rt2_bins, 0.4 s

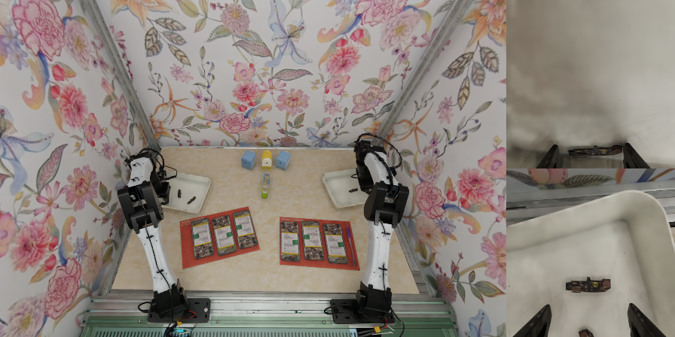R 488 -463 40, -3 -43 -90, -100 6 0, 61. L 418 472 16, -13 -1 -99, 4 -100 0, 55. Camera -113 67 913, 63 -1 -78, 0 -100 1

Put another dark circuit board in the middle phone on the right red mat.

0 128 128 128 128 128 128 84 128 128 128 128 128 128 103
